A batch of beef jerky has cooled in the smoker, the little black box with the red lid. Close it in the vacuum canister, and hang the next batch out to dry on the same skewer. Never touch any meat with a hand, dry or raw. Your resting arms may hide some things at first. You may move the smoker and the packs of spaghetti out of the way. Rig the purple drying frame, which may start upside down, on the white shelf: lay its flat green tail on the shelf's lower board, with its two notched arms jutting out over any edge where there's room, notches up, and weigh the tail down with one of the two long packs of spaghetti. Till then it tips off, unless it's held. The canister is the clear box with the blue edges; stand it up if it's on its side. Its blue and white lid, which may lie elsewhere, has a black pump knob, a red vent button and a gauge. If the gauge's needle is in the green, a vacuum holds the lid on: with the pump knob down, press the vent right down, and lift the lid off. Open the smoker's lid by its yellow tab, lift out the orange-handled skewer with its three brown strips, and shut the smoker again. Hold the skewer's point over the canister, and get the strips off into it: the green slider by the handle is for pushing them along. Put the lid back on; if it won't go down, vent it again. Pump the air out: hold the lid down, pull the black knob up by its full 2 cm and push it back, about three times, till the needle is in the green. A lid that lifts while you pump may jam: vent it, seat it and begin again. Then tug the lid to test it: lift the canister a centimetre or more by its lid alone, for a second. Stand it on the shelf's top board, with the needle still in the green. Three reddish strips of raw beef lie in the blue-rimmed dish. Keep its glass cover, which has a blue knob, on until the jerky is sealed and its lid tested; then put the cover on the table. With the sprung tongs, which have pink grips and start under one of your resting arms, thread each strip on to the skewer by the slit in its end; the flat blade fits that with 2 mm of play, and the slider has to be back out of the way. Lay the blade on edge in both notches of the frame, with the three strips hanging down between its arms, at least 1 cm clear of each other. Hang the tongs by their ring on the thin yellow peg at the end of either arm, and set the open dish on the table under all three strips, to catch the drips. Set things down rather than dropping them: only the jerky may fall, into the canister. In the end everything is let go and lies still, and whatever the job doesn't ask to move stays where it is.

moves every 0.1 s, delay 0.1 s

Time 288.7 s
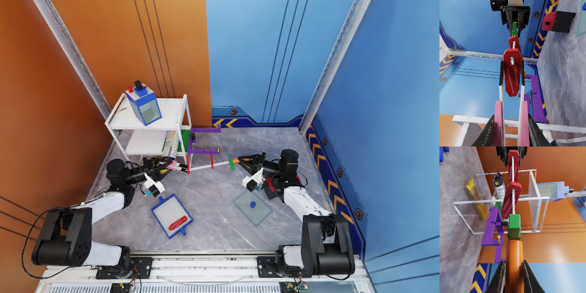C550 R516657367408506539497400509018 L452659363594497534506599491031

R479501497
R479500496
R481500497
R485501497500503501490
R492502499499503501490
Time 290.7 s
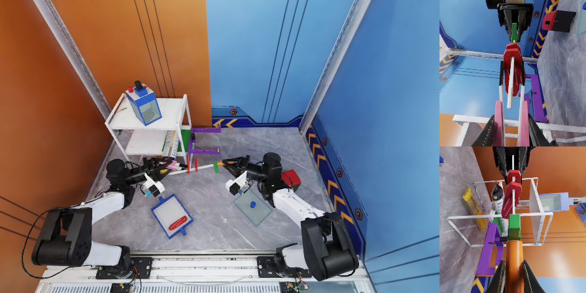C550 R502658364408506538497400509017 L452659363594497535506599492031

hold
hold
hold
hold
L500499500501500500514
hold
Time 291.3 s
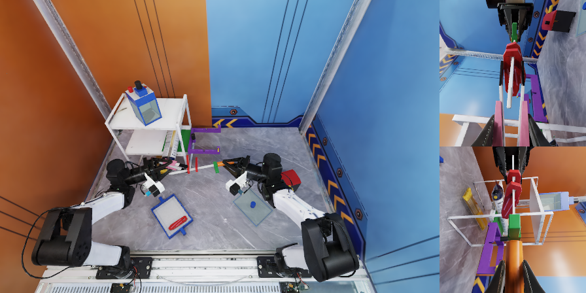C550 R502658363408506539498400509018 L452659363594497535506599491032

L500499500501500500496
R500497501 L500500500500500500487
R500497500 L500501500500500500492
hold
R499498500
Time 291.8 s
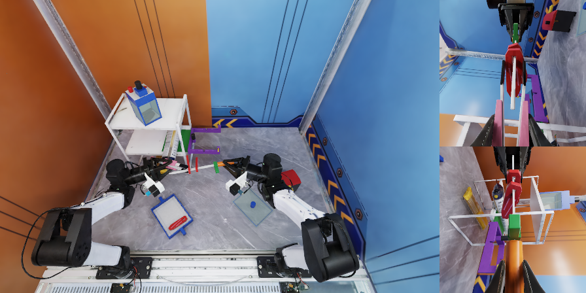C550 R502658364408506539498400509018 L452659363594497535506599492033

R499498500
L500500500500500500504
hold
hold
R499498500
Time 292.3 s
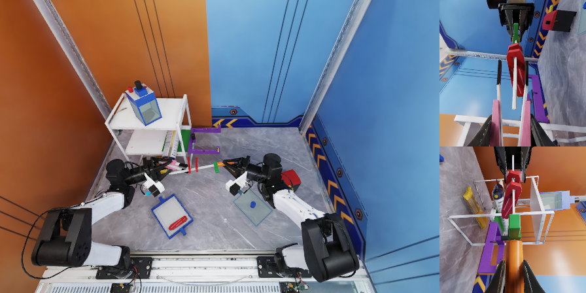C550 R502658364408506539497400509018 L452658363594497535506600492037

R500498500
R500498501
hold
R499498500
R499498500
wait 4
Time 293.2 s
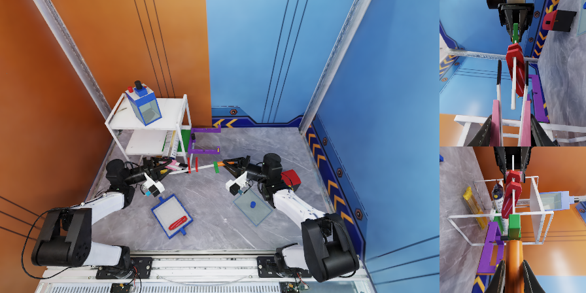C550 R502658364408506539497400509018 L452658363594497535506600493037

hold
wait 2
R503500501 L496501501
R505500501 L493501503
R509500502 L487502505
R514501504 L481503506
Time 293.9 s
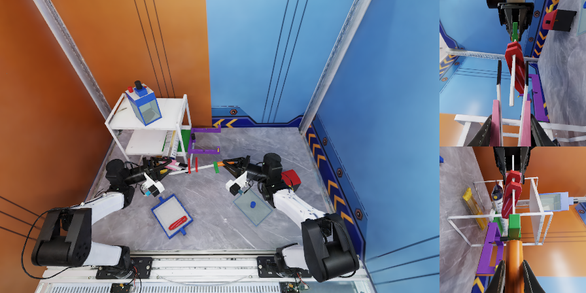C550 R502658363408506538498400509018 L451658363594497535506600493037

R517501505 L478505506497500500500
R518501504 L478507503494499499500
R526501506500501500490 L480509499491498498500
R534502507 L480511497488496497500
R541502509499501500490 L480514493484495496500
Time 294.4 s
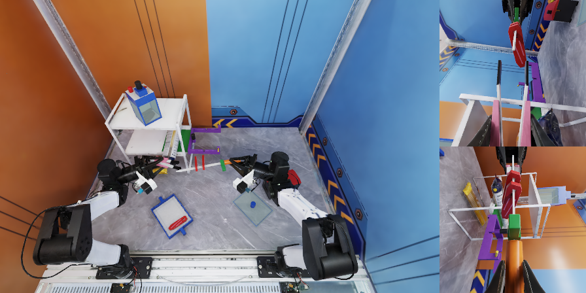C550 R510657366409505540498400508018 L442659366591497541508599490037

R541503508499500500490 L480517490481494495500
R533505506 L481520488477493493500
R525508503497498499490 L481523488474492492500
R513508500497498500490 L483525488472492492500
R506507499497498500490 L484525488471492491500
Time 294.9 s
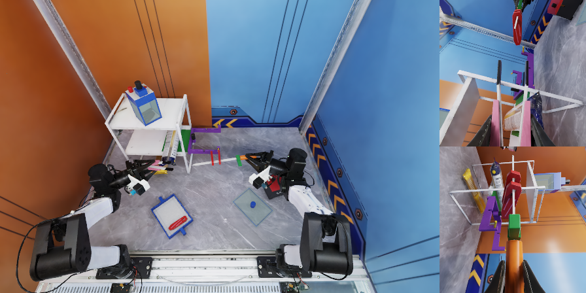C550 R525656370410504543498400506018 L434662364586500551515595473037

R501508499497499500490 L487526486469492491500
R501508500497500500490 L490529484467492491500
R502508501497500500490 L495530481466492491500
R502508501496500500490 L498532479466493491500
R502508501497500500490 L501533478465493492500
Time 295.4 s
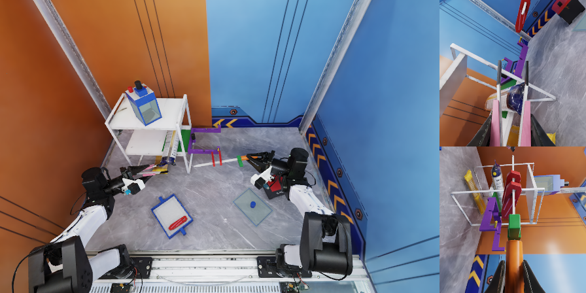C550 R526656369409504542498400506018 L429665359580509559527583451037

R501506501 L503534476464494493500
R501503501 L507533474464494494500
L511529473466495496500
L514524472467496498500
L516521471468496500500
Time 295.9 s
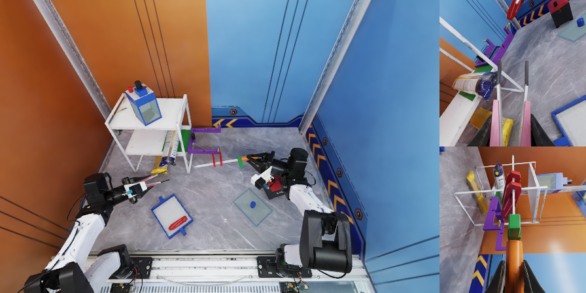C550 R526658370409505542498400509018 L430674351575527560537559428037

L517521470468495502500
L518523469468495504500
L518523469469494507500
L516522471469492509500
L514521472471491511500
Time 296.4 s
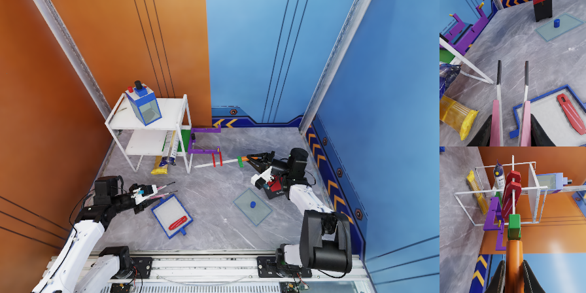C550 R526658370409505542498400509018 L439679341571550549536534413037

L512520474472489513500
L510520476474488516500
L508519478476487517500
L505519482478486519500
L503519484479485520500
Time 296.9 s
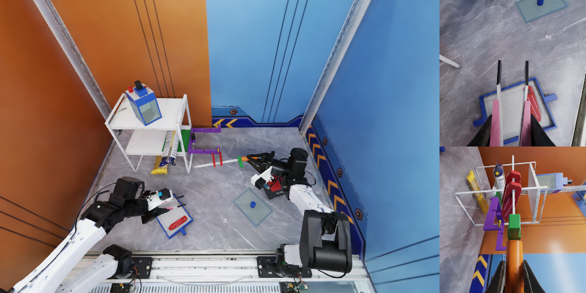C550 R526658370409505542498400509018 L447685330557575534537514408037

L501517487481485521500
L500516488482485522500
L499515490484486522500
L498514490484487522500
L495510492489490517500
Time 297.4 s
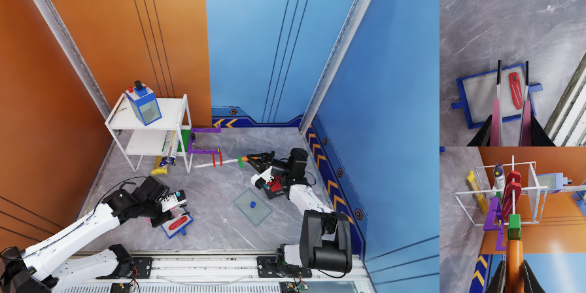C550 R526658370409505542498400509018 L451690325532593521546504411037

L494509493488490517500
L493510492488491518500
L495509493489494516500
L493510492488494517500
L491508492486494520500
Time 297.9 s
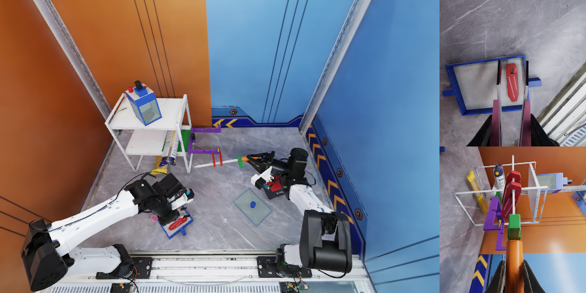C550 R526658370409505542498400509018 L452693324512599511554503416037

L492507493485495521500
L491508493485495520500
L488507491487497517500
L486505490488498515500
L487503490490499512500
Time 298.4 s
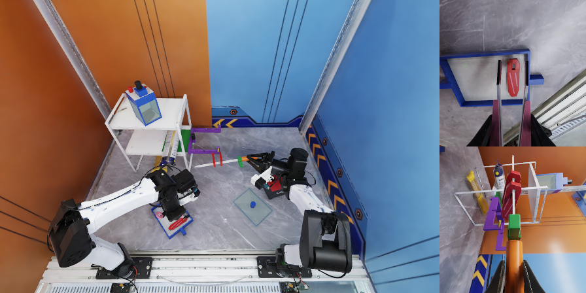C550 R526658370409505542498400509018 L453695326495600499558502419037

L488503490491499511500
L488502490493499509500
L489503490493500508500
L489503491494500507500
L490502491494500507500
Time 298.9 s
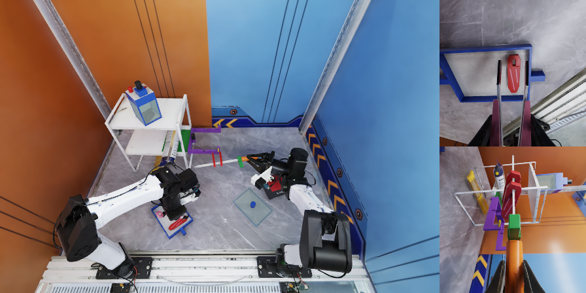C550 R526658370409505542498400509018 L452695325490599495559502419037

L491502492495500506500
L494501494497500504500
L496500497
L498500498
hold
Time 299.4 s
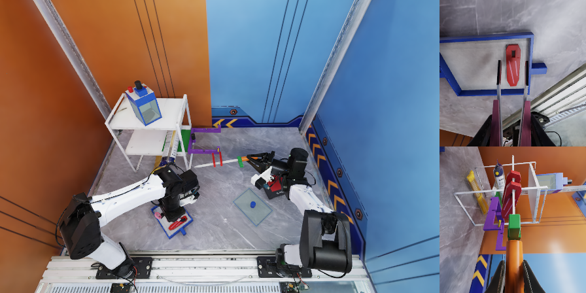C550 R526658370409505542498400509018 L450695323485598491559502420037

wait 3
L500504499
L499507499502501501500
L499510499
L498514499
L499514500
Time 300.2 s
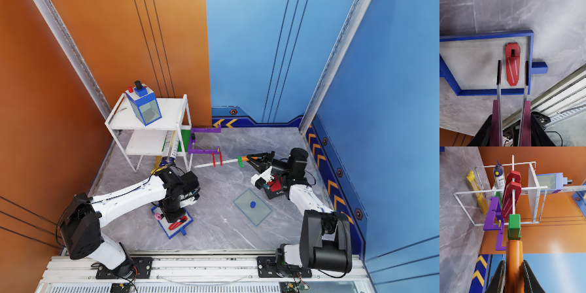C550 R526658370409505542498400509018 L450696323483598491558503419037

L500514501
L501512502
L501512502
L500513501
L500513501
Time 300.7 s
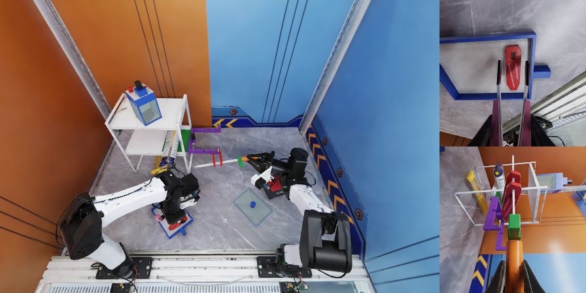C550 R526658370409505542498400509018 L450699323484598492559503419037

L499511500
L500508501
L500506500
L499506500
L499506500
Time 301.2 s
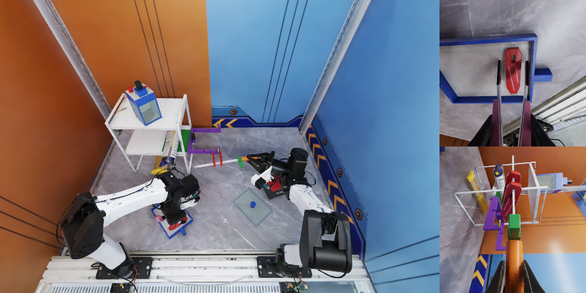C550 R526658370409505542498400509018 L450701323484598492559503419037

L499506500
L499504500
L499503500
hold
hold
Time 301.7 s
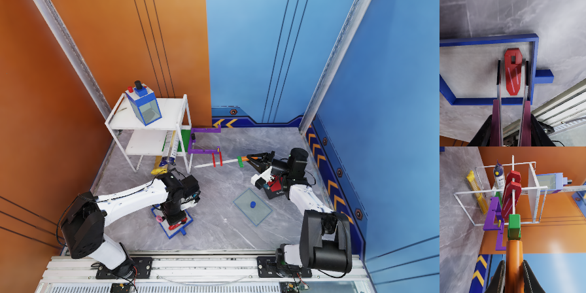C550 R526658370409505542498400509018 L450702323484598492559504419037

hold
hold
hold
L500499500500500500486
L500499500500500500486
L500499500500500500491
